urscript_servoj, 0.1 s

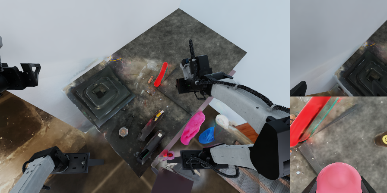R joints 14 86 53 -31 0 1, 338 -230 86, 44 10 -89, 21 -98 -1, 55. L joints 19 52 65 -47 16 11, 279 356 311, 84 0 -54, -1 -100 -1, 94. Camera 1 -2 704, 41 -6 -91, -3 -100 6
servoj([0.2360, 1.4935, 0.9240, -0.5342, 0.0076, 0.0199]) # right
rq_move(107) # right
servoj([0.3241, 0.9070, 1.1374, -0.8195, 0.2724, 0.1877]) # left
rq_move(0) # left

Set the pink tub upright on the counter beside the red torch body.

servoj([0.2242, 1.5137, 0.8180, -0.3665, -0.0016, -0.0005]) # right
rq_move(119) # right
